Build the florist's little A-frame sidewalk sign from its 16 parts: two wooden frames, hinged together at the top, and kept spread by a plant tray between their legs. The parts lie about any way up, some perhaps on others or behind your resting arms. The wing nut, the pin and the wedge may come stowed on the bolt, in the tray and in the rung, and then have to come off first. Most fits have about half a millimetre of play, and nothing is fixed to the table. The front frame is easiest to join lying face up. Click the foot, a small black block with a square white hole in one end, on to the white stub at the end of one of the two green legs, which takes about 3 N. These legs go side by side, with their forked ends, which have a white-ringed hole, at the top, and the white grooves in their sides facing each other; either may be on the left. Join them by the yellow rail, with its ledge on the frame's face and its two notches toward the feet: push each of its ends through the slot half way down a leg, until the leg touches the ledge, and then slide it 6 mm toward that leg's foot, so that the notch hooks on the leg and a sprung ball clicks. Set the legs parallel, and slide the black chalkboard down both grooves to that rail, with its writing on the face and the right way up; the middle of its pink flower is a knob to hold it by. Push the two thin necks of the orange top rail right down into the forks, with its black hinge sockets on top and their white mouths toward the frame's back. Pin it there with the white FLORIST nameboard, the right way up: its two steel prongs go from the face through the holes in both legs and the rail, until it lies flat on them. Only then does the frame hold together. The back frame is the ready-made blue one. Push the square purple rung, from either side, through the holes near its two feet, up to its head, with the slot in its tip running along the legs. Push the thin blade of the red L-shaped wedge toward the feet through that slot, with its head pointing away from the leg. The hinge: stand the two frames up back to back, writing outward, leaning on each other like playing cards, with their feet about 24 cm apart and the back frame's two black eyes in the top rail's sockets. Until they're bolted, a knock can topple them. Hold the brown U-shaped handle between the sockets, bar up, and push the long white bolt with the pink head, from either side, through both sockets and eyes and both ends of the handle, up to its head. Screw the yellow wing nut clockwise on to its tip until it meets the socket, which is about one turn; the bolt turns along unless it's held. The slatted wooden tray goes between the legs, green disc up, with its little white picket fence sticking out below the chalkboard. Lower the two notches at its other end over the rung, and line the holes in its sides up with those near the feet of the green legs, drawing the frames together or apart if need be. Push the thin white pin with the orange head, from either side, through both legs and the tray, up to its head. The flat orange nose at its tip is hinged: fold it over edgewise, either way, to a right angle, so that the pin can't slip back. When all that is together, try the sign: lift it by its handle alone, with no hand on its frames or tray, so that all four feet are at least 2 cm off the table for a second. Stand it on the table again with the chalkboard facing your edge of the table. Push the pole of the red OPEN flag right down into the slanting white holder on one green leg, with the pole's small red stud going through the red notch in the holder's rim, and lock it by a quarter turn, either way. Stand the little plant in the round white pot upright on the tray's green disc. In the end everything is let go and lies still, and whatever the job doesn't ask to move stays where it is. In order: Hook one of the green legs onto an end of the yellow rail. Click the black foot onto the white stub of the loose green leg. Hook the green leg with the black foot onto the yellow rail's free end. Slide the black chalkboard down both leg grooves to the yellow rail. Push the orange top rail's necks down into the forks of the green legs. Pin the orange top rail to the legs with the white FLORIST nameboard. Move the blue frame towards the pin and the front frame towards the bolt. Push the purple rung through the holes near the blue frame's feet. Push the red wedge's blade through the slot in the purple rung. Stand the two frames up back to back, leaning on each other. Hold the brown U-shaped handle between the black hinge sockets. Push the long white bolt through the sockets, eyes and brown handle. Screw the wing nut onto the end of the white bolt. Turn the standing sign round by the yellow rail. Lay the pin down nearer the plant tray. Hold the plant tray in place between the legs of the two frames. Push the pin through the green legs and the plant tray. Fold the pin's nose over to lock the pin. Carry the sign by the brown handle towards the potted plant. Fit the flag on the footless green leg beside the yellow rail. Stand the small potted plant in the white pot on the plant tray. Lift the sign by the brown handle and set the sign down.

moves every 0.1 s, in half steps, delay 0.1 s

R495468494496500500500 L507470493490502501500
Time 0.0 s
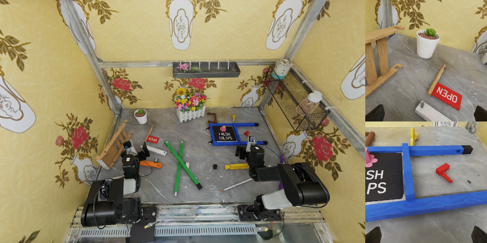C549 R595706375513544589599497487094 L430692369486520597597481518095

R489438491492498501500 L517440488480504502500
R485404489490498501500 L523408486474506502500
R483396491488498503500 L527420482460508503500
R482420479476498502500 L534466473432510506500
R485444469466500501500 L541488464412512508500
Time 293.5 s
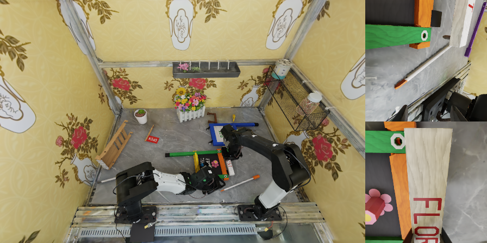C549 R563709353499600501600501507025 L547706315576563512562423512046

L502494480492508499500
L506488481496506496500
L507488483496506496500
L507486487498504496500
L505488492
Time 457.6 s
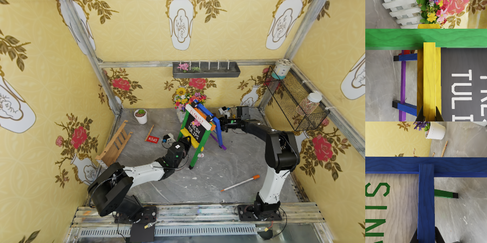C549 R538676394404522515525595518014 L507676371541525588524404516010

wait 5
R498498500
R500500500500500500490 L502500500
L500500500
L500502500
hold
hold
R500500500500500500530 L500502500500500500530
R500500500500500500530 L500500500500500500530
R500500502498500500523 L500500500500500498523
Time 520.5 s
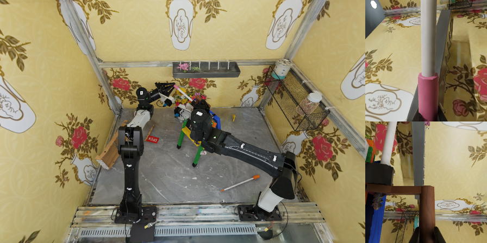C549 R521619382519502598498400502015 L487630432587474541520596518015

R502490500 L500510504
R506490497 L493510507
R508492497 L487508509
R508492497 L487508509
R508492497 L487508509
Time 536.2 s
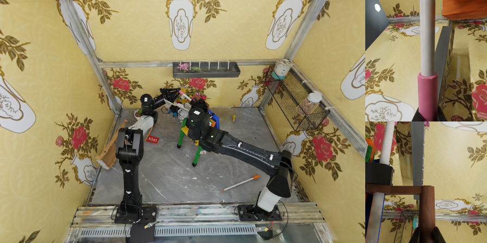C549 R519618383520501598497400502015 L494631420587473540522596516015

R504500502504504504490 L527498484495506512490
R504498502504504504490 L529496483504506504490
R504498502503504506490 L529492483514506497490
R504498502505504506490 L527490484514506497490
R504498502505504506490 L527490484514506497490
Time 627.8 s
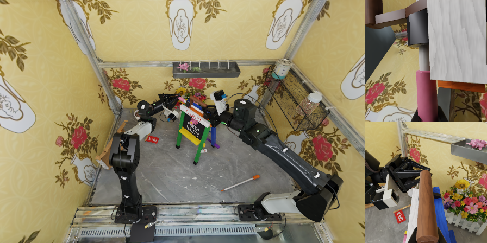C549 R521622375431518570571500571017 L494629406589471535520594527016

L522502478498506502500
L522502476498506502500
L524502474500508504500
L526500472500508504500
L528498471500510504500
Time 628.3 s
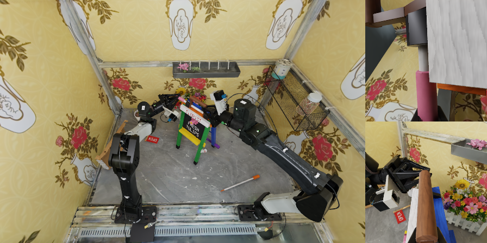C549 R521622375431518570571500571017 L494629405588470537521594528016

L528498471500510504500
L528498471501512506500
L528498471501512506500
L528498471501514506500
L528498471501514506500
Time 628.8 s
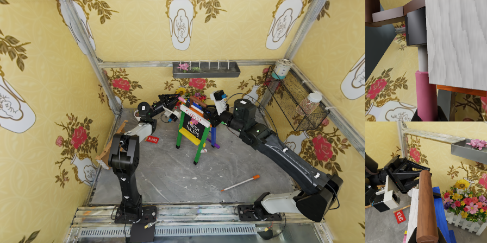C549 R521622375431518570571500571017 L494629405587469539521594528016

L528498471501514506500
L526498472501512506500
L520498476500512504500
L513498483500508504500
L503498492
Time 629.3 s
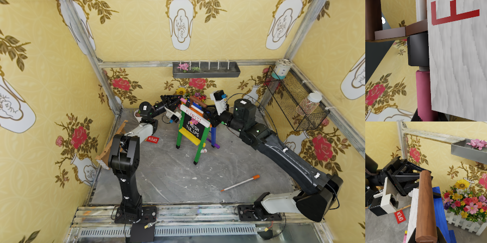C549 R521622375431518570571500571017 L497629403589471535520594527016

L500498496
hold
hold
hold
R498500496507498491500
R495498490515498485500
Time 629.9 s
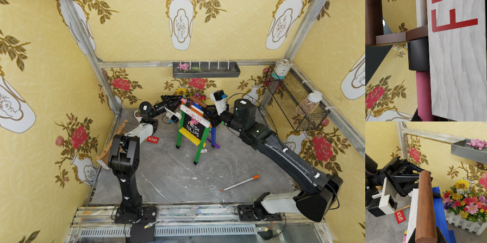C549 R521622375431518570571500571017 L498629402590472534520594527016

R492498483522498476505
R492498481528500471505
R496498480530502471505
R501498484528504471500
R507494485526504478514
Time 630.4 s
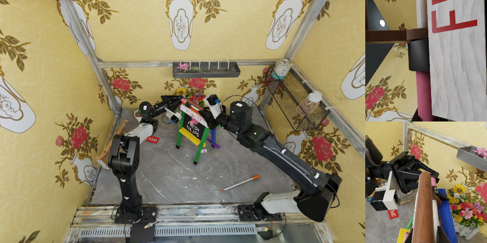C549 R517623372431520570567481571023 L498629402590472534519594527016

R507490485523504482513
R511488485517502488506
R515482487513504493500
R526480478510504497500
R535478467506502499500
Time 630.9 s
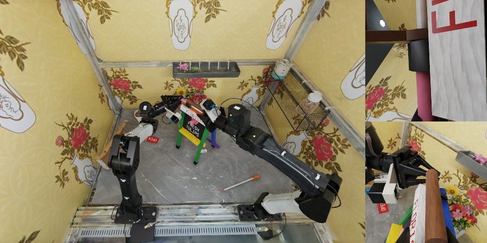C549 R517624370434520572565468569036 L498629402590472534519594527016

R551474457506502501500
R560470455508504501500
R580460475520512498500
R592450498530520497500
R607440525542530494500
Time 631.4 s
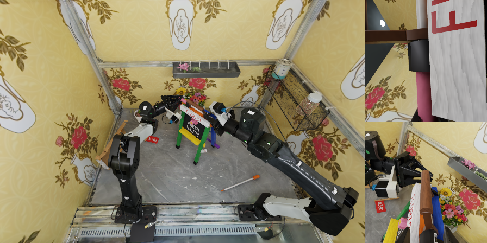C549 R526618363435514575567463565036 L498629402590472534519594527016

R610428537550534494500
R621410534559540491500
R633396527567544488500
R636392514569546486500
R635392508567548486500
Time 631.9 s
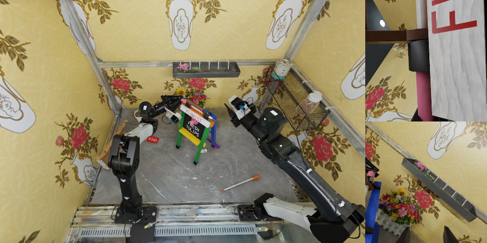C549 R549607372456495589575444534036 L498629402590472534519594527016

R605428525549540492500
R576464548532534499500
R543516583509524509500
R523556608491518517500
R520582619482514526500
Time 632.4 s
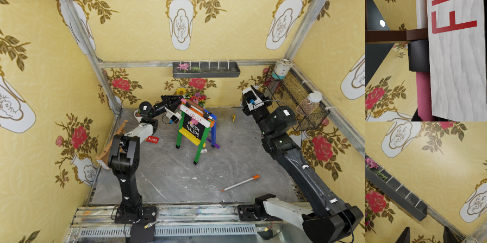C549 R565601382476477594577437505036 L498629402590472534519594527016

R522588615481514532500
R527580598485514533500
R527570584489514533500
R531574582489516533500
R535584583489516535500
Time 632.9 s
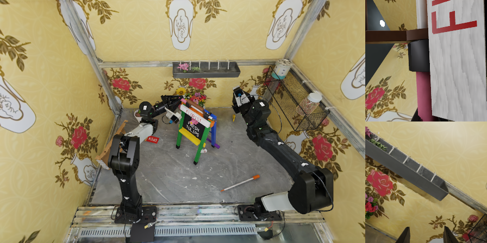C549 R567624405486493599585448508036 L498629402590472533519594527016

R538598585489518535500
R539604583489520537500
R540604573491520537500
R544604568491522537500
R547606560493522535500
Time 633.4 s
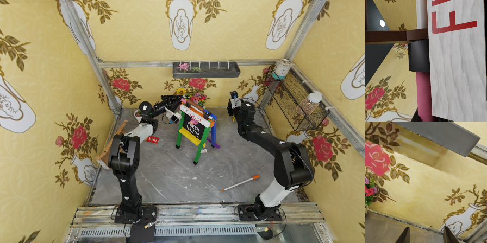C549 R571648421496506600592462506036 L498629402590472533519594527016

R551610556493524535500
R551610550495524535500
R552612546497526534500
R549602538499526532495
R549592532501524530495
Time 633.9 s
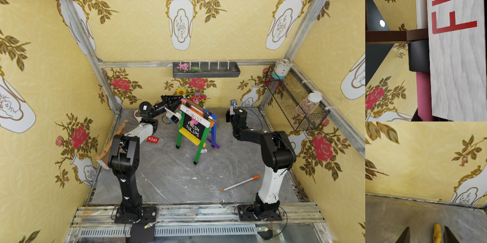C549 R578679430507521598598478498036 L498629402590472533519594527016

R550592526503526530500
R554598521505528530500
R554600517504528528500
R553602511502526526500
R539552511506520520500
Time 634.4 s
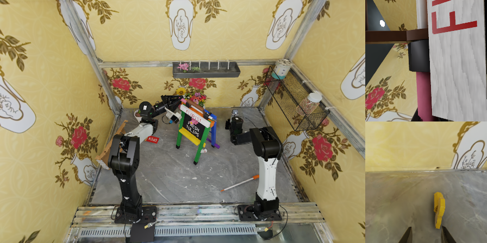C549 R587709432518533593598492483031 L498629402590472533519594527016

R527506514511514513500
R515472515515510509500
R512466517517506507500
R511474513512506505500
R511478511510504505500
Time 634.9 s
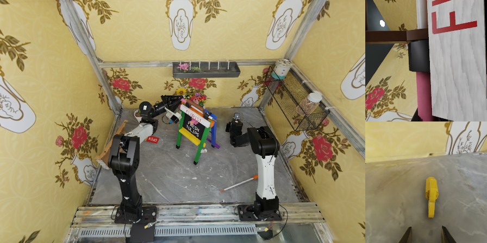C549 R590715432522534591597498477031 L498629402590472533519594527016

R509484509508504503500
R508492505
R506498501
R504502500
R500506498
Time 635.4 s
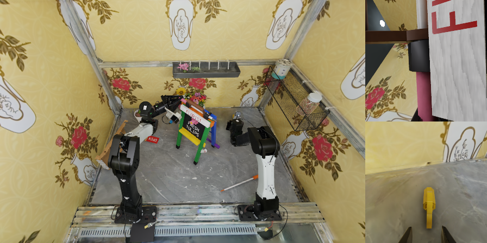C549 R591712434523530593597501475031 L498629402590472533519594527016

R500506498
R500506498
R500506498
R500506498
R500506498
R498504498
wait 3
R505510512498500500500
R510516523496502500500
R510514525
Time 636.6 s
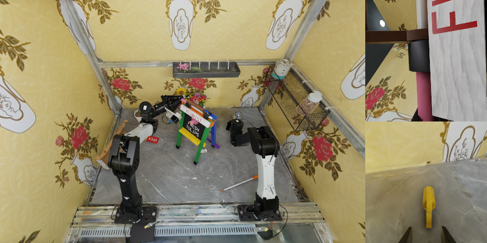C549 R591713435524530593597501475031 L498629402590472533519594527016

R510514525
R508514521
R506514522
R506516518
R503514516
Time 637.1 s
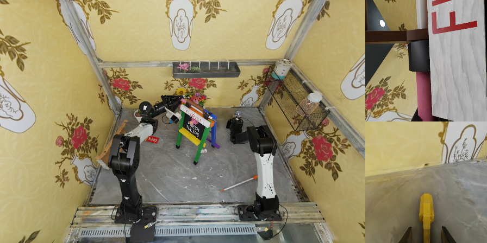C549 R593715439525530592596501473031 L498629402590472533519594527016

R502512518
R502512518
R499510516
R499510510
R496510504494496501500
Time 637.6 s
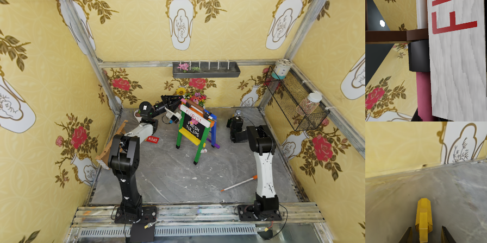C549 R595716442526530592596501472031 L498629402590472533519594527016

R494508503496496500500
R494506503
R494506505
R494506503
R496504502
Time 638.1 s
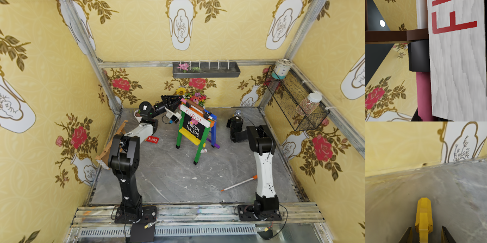C549 R595716443526530592596501473031 L498629402590472533519594527016

R498504500
hold
hold
hold
hold
R500498500500500500469
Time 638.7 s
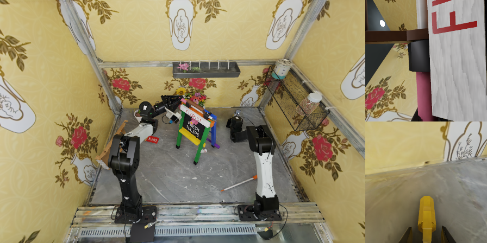C549 R594717443524532592597501474031 L498629402590472533519594527016

R500498500500500500469
R500498500500500500489
R500498500500500500494
R500498500500500500494
R500498500500500500494
R500476500
R500454500
R500438498
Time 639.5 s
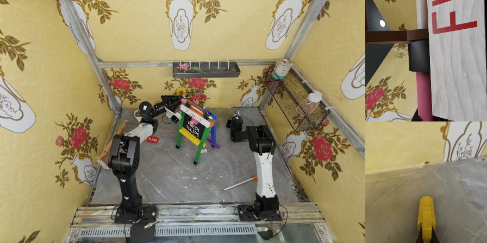C549 R594717443524532592597501474007 L498629402590472533519594527016

R500422498
R500426500
R500432502506500501494
R500448502508500501494
R500454502508500501494
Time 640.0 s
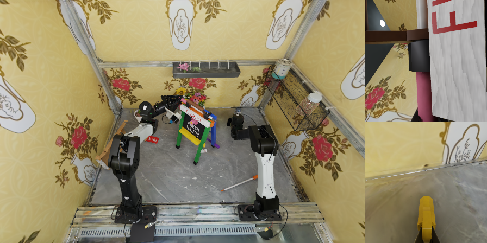C549 R594713442524535591597500474007 L498629402590472533519594527016

R498452504508500501494
R500452504508500501494
R500454504508500501494
R500464504508500501494
R500482502
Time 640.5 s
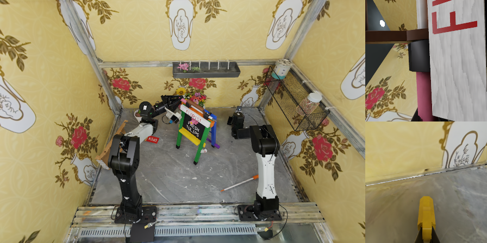C549 R594709443524533591597500474007 L498629402590472533519594527016

hold
R500504500
hold
R500504500
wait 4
R500504500
R500506500
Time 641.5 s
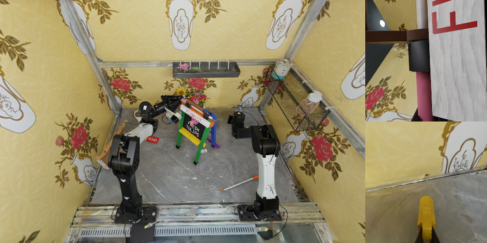C549 R594707443524532592597501474007 L498629402590472533519594527016

R500506498
R500506498
R485468491499490488494
R473428486498478478494
R460392475497466468494
R455362472501462462494
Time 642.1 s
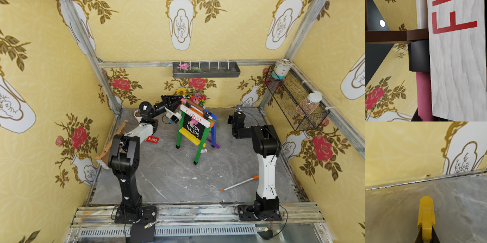C549 R593703442521531592598496479007 L498629402590472533519594527016

R446352459502456454494
R441366447499452448494
R434386431495450442494
R429394424495448440494
R426400410499448438494
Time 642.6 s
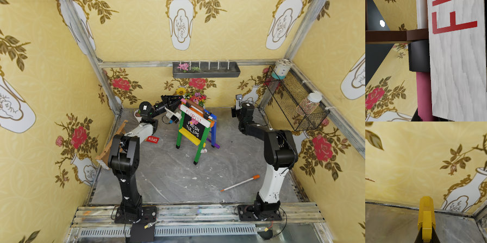C549 R586671435505520598596472501007 L498629402590472533519594527016

R427402402501446438494
R433418399503450440494
R437432403505454443494
R438444393507454441494
R436450383509452439494
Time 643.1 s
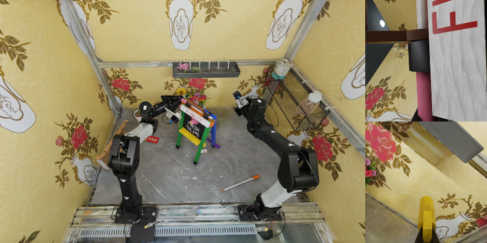C549 R576645418483513598577440522007 L498629402590472533519594527016

R437450371515452436494
R438446363521452436494
R439458355525452436494
R441472353525454436494
R446494360525456440494
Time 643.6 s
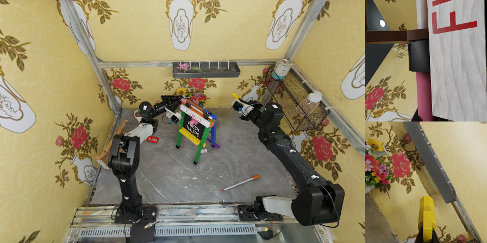C549 R567627392461505592544413523007 L498629402590472533519594527016

R451510370523460444494
R452534368527460441494
R452548360533458441494
R451558358537458441494
R452556362541460442494
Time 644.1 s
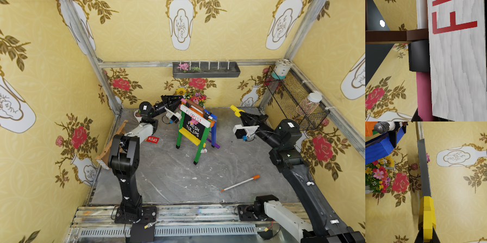C549 R560623364441499581509401505007 L498629402590472533519594527016

R451552402534466453494
R453552440523474464494
R457544488510484475494
R461540515501492484494
R467526531497500490494
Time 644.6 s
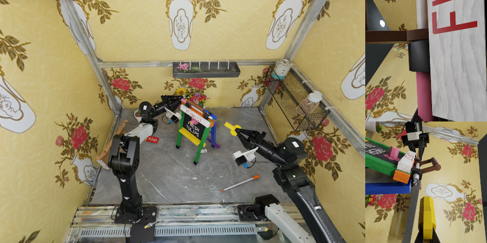C549 R551627346426496567488402482007 L498629402590472533519594527016

R471520539497504494494
R484512529498506496494
R496504518502506498494
R503498508502506500494
R500498504
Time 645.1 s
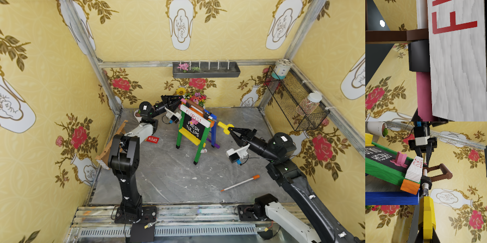C549 R547630351425500566485402484007 L498629402590472533519594527016

R500502504
R500506504
R500504504
hold
hold
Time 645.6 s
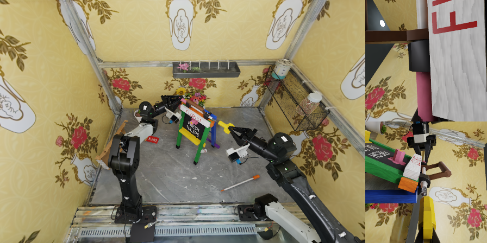C549 R547629351426499567485403483007 L498629402590472533519594527016

hold
hold
R496504500
R492506503498500498494
R488508505
R489508507496500496494
